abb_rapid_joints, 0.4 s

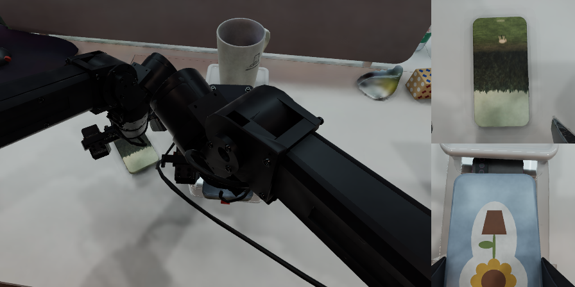R joints 50 104 102 -65 24 40, 328 -33 199, 52 2 -85, 7 -100 2, 74. L joints -27 116 99 -60 -27 -62, 432 177 98, 35 30 -89, 62 -78 -2, 87. Camera 74 -48 601, 58 8 -81, 14 -99 0
T_ROB_R: MoveAbsJ [49.6,103.9,102.1,-64.9,23.5,39.8], vmax, fine, tool0;
T_ROB_R: g_MoveTo 74.4;
T_ROB_L: MoveAbsJ [-26.9,115.7,99.4,-59.6,-26.8,-61.6], vmax, fine, tool0;
T_ROB_L: g_MoveTo 87.1;

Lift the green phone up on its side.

T_ROB_R: MoveAbsJ [47.8,105.4,104.6,-66.0,22.9,40.2], vmax, fine, tool0;
T_ROB_R: g_MoveTo 54.6;
T_ROB_L: MoveAbsJ [-26.8,115.9,99.3,-59.6,-26.7,-61.6], vmax, fine, tool0;
T_ROB_L: g_MoveTo 87.8;
